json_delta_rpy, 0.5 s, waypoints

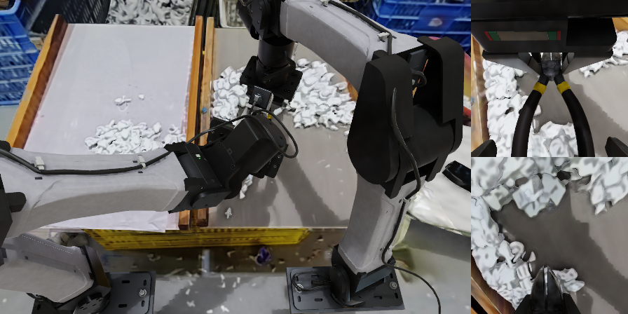R 342 -98 528, 8 -3 -100, -43 -90 0, 25. L 262 -62 533, 77 -31 -56, -40 -92 -5, 91. Camera -87 -2 1063, 49 -4 -87, -3 -100 3

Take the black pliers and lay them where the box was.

{"right": {"position": {"x": -2.0, "y": -0.4, "z": -0.1}, "rotation": {"roll": -0.5, "pitch": 0.6, "yaw": 0.5}, "grip": 0.00}, "left": {"position": {"x": 5.6, "y": -4.2, "z": -13.0}, "rotation": {"roll": -0.9, "pitch": 1.2, "yaw": -0.7}, "grip": 0.55}}
